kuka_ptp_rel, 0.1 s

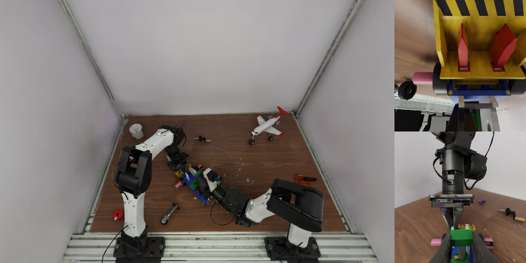R joints 63 104 27 77 20 1, 245 58 149, 72 69 -1, 69 -72 -2, 27. L joints -20 118 91 -79 25 -57, 290 129 75, -37 -32 -87, 66 -75 0, 6. Camera -110 37 879, 64 3 -77, 1 -100 -4

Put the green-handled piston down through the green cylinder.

R: PTP_REL {A1 0.10, A2 0.45, A3 0.00, A4 0.42, A5 0.29, A6 0.07}
R: GRIP(16.3)
L: GRIP(0.0)
